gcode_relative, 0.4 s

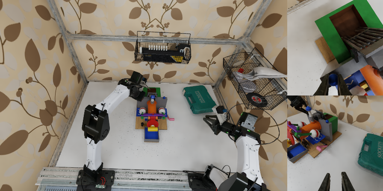R 271 -297 216, 70 59 -41, 64 -76 0, 20. L 456 84 164, 43 -24 -87, -50 -87 -1, 16. Camera -128 51 879, 64 1 -77, 3 -100 1

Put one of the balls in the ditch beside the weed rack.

T2 G91 G1 X13.5 Y-5.2 Z22.7 A-3.0 B-0.8 C-6.9 S0.0
